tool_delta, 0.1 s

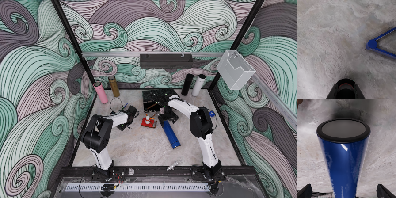R 138 786 431, 9 97 -24, 94 0 34, 86. L -220 834 452, -47 84 28, 53 1 85, 22. Camera 876, 0 76 65, 100 1 0

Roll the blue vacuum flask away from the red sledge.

R500501501500500500500 L499497509500503499493
